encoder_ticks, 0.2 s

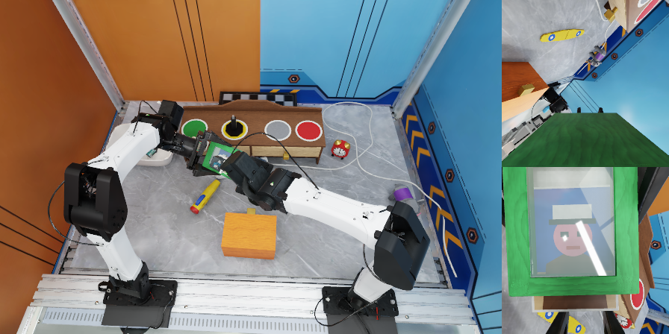R joints 57 94 76 -33 33 -26, 305 5 205, 74 16 -65, 65 -38 65, 31. L joints -11 104 84 -56 65 -57, 333 86 210, -8 -90 -42, 66 -37 66, 85. Camera -134 -26 905, 54 4 -84, 4 -100 -2
2693,3112,2915,1674,2421,1756,31,1919,3230,3003,1406,2784,1398,85

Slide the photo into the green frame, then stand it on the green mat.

2704,3140,2948,1701,2406,1769,30,1911,3234,3001,1397,2794,1399,43
